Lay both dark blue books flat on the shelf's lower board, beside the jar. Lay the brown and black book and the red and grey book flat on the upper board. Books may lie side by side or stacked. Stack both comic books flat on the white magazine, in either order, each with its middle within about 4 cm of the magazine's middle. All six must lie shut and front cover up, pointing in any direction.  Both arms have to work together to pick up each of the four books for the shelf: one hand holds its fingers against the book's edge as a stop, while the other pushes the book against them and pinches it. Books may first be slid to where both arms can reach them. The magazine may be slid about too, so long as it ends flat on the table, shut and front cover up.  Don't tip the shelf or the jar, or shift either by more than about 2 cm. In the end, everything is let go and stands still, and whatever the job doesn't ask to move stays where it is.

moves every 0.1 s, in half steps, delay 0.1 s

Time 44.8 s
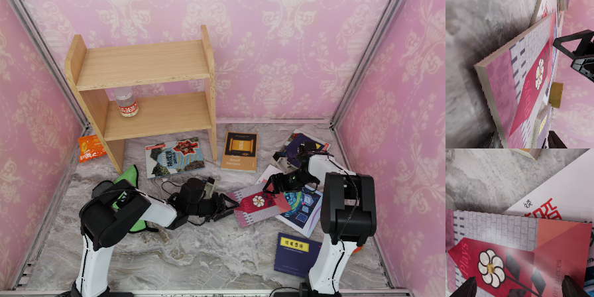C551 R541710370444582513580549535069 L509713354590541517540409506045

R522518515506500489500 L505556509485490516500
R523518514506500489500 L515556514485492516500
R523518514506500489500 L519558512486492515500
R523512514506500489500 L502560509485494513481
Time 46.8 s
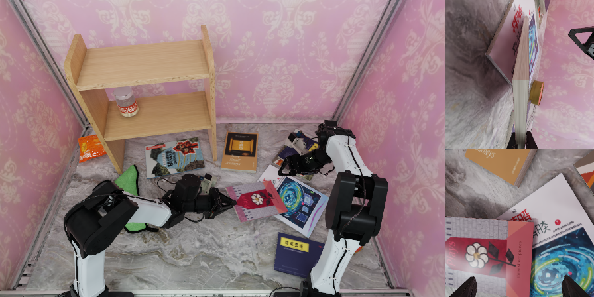C551 R553692376448584516582544536068 L508703353592534518532406512008

R496494493 L506446516514500485493
R496494496 L506454513512500486493
R497494497 L509460510512500489493
R499494499 L510464508510502491493
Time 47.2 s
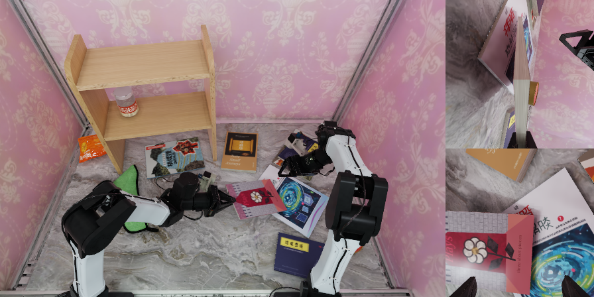C551 R553692375448584514582545535068 L508700355593531519529405511008

R500492500 L508470506509502492493
R499492501 L508478503506502495493
R499492501 L506486503
R499492501 L504494502
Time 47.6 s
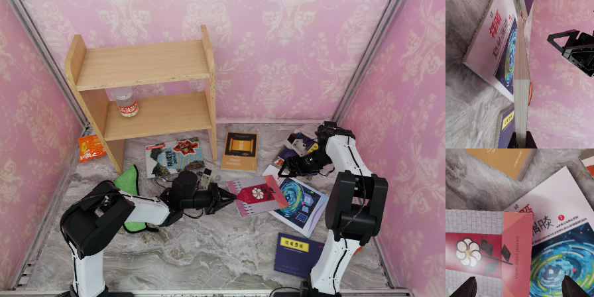C551 R553692375448584514582545535068 L509696355594527520526404508008

R499492501
R499494501
hold
hold
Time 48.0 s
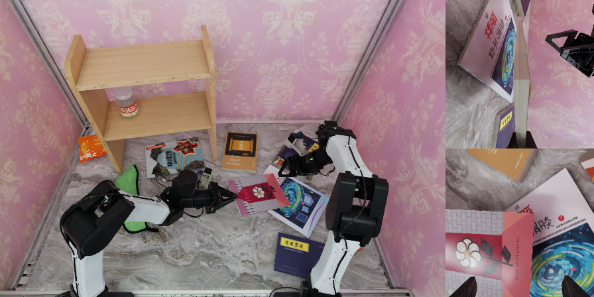C551 R553691375448584515582545536068 L509695356594526520525404507008

hold
R519490483506496492495 L489488491500494503493
R540478461511490482495 L478472485497486506493
R551474452512488478500 L471464480497482508493
R568476447514488471490 L459464475495478510493
